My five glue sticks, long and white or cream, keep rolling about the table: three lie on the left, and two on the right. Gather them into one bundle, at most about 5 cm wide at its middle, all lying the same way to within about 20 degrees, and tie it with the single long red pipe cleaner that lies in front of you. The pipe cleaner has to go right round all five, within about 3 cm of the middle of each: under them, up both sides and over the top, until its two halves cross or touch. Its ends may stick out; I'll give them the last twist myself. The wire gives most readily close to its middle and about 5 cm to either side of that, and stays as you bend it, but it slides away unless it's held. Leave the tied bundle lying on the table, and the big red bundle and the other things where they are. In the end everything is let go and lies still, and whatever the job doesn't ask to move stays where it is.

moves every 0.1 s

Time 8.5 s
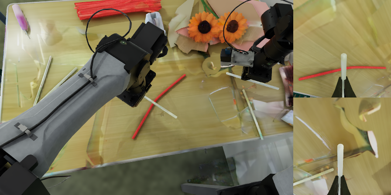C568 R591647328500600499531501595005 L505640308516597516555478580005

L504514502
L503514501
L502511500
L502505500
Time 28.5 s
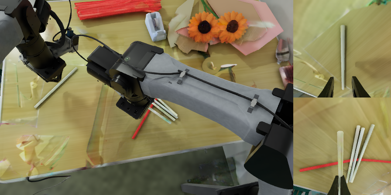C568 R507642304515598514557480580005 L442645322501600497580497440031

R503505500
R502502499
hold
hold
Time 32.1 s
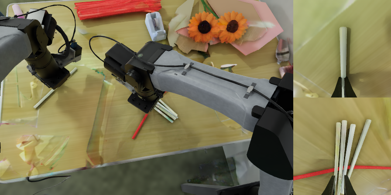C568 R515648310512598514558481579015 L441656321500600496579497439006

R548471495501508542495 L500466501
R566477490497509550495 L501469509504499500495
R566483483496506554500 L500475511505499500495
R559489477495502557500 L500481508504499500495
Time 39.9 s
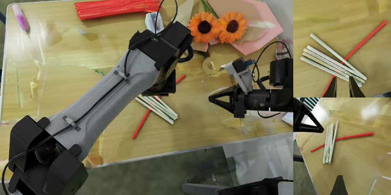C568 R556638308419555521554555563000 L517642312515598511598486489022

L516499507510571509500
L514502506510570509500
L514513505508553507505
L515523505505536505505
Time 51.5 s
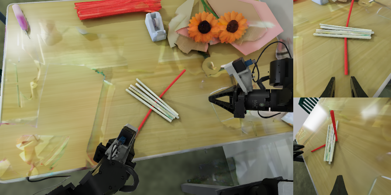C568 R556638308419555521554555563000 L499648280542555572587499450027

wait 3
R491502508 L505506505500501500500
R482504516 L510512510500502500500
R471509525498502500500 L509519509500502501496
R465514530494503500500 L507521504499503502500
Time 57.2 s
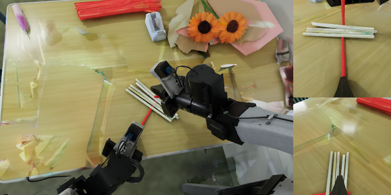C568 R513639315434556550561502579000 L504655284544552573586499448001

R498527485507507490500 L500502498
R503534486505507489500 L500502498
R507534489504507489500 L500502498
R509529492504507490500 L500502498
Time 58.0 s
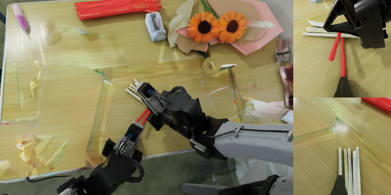C568 R508648310441556558563487576000 L504655284544552573586499448001

R514511497500504496500 L500502498
R513511496500503496500 L500502498
R512511496499503496500 L500502498
R509508497499502497500 L500502498
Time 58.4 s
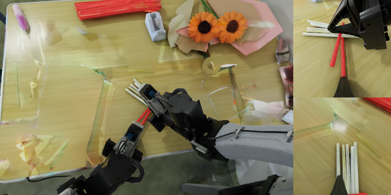C568 R510650310443557560564485575000 L504655284544552573586499448001

R505505498 L500502498
R503504498 L500502498
R502502498 L500502498
L500502498
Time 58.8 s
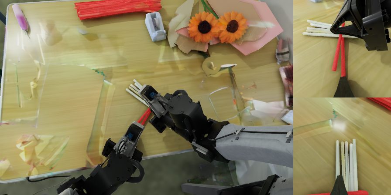C568 R511651309445558560565485575000 L504655284545552573586499448001

L500502498
L500502498
L500502498
L499502498
R500487501 L500502498
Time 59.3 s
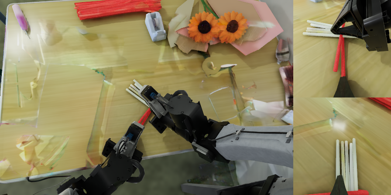C568 R512651309445558560565485575000 L504655284545552573586499448001

R501475502 L500502498
R503460504501500501514 L500502498
R500447508503500504506 L499502498
R515444503505500507530 L500502498
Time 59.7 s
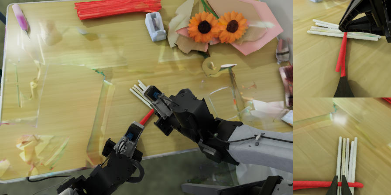C568 R516646306449564557564484575014 L504655284545552573586499448001

R534448496506500508527 L499502498
R554459484505499506540 L500496500493500504500
R564471475503497503538 L500490501487500507500
R553475477503496503540 L501483502483500508500
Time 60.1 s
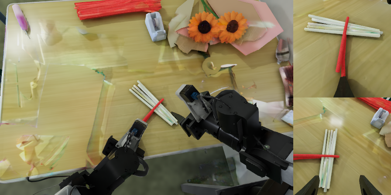C568 R537635301450561561568485571073 L503656283540564565585502447001

R540475481504494504527 L502477505483499507500
R518483488503493503512 L505472509484498505500
R503489493503493503500 L507471511484498505500
R495495496501494502500 L508472513484497505500
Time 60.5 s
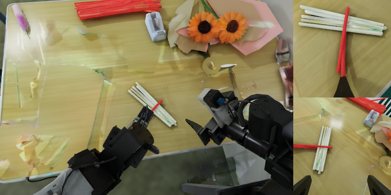C568 R544630298447559561567484573092 L503651283528584546584501446001

R497497497500496501500 L510473515485497505500
R498496498 L512474518486497505500
R498496499 L512475519486497506500
R498495500 L513476521486498506500
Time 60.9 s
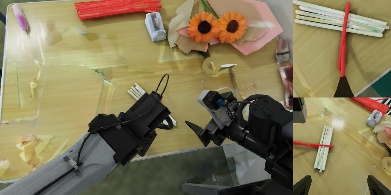C568 R544630297446559559565485574092 L504646284515596524585500447001

R499495501 L514477522487498506500
R499495501 L514479524487498506500
R500496501 L515480525488499506500
R500496501 L515482526489499506500
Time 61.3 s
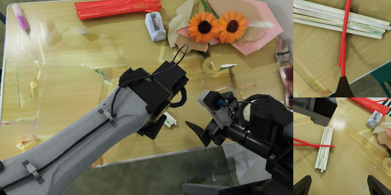C568 R544630297445559559564485575092 L506642287500600499586499449001

R500497502 L515483526490500505500
R499497502 L512487523497500501500
R499497502 L510491520503500498500
R499497502 L506492515506500497529
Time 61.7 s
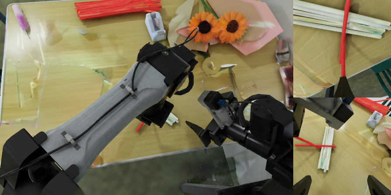C568 R544630297445559559564485575092 L508640289495599488586498450007

R499497501 L504492514506500498530
R499497501 L503491513506500498518
R499497501 L503490514507500498500
R499498501 L502490512507500498500
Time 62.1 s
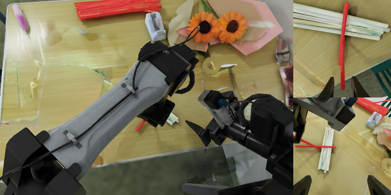C568 R544629297445558560564485575092 L509640290496599488586497450030

L500492508505500499500
L500493507504500499500
L500493505503500499500
L498484501506500498500
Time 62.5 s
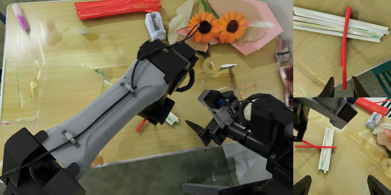C568 R544629297445558559564485575092 L509640292497600491586498450030

L496476496508500496500
L485468494510500495508
L477464495512500493508
L461471506512500493526
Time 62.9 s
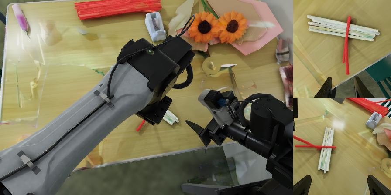C568 R544629297445558559564485575092 L506630293506600505586497449044

L446479517512500494522
L438486523512501495531
L438489522512503495521
L450491515509504496521
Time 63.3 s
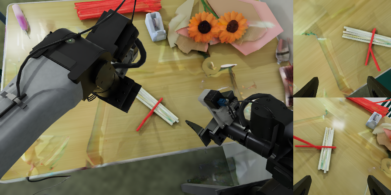C568 R544629297445558559564485575092 L486623305514596523588499453083

L462493508507505496512
L482499500503506497506
L495503492499506498500
L503505489497505499500
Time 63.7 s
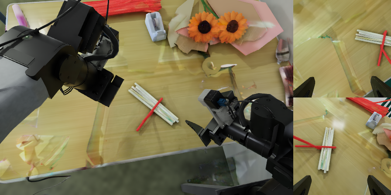C568 R544629297445558559564485575092 L478621308515595529587501451092

L504505490497503498500
L504504490497503498500
L503504490497502498500
L503503492498502499500
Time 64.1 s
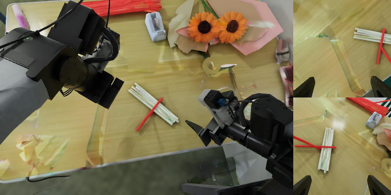C568 R544629297445558559565485575092 L479622307517595527586499449092

L502501494
L502500497
hold
hold
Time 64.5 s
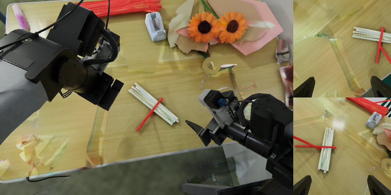C568 R544629297445558559565485575092 L479622306517595526586499449092

hold
hold
hold
hold
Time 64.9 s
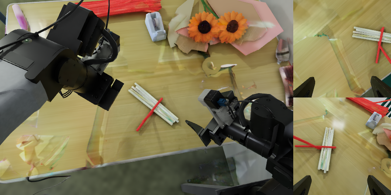C568 R544629297445558559565485575092 L479622306517595526586498449092

hold
hold
hold
hold
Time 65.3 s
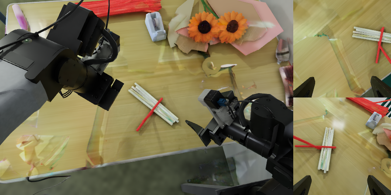C568 R544629297445558559565485575092 L479622306517595526586498449092

hold
hold
hold
hold
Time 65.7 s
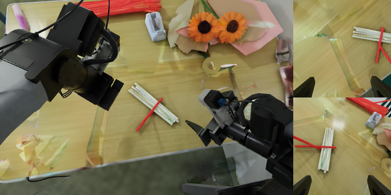C568 R544629297445558559565485575092 L479622306517595526586498449092

done
